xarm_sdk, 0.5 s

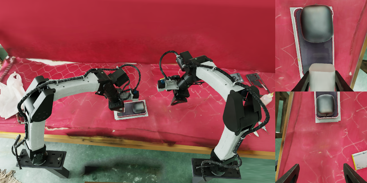R 290 -192 137, -8 40 -91, 98 17 -1, 78. L 255 48 73, 0 -29 -96, -99 -15 5, 42. Camera -225 -58 935, 56 3 -83, 5 -100 0
right.set_servo_cartesian([289.5, -191.8, 136.6, -179.3, -24.3, 99.6])
right.set_gripper_position(705)
left.set_servo_cartesian([255.3, 47.5, 73.0, 177.1, -16.7, -80.7])
left.set_gripper_position(376)

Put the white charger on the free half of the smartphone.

right.set_gripper_position(715)
left.set_servo_cartesian([266.7, 38.0, 55.5, 180.9, -17.2, -78.9])
left.set_gripper_position(257)
